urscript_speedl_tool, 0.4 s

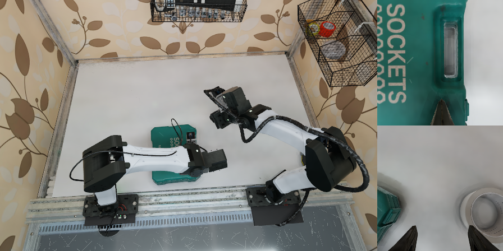R 123 804 498, -35 78 52, 83 0 56, 59. L 16 846 307, -3 91 42, 100 -1 9, 0. Camera 917, 0 87 49, 100 0 0

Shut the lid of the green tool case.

speedl(in_tool([0.000, 0.000, 0.000, 0.00, 0.00, 0.00]), a=5) # right
rq_move(93) # right
speedl(in_tool([0.055, -0.005, -0.108, 0.00, 0.00, 0.00]), a=5) # left
rq_move(255) # left
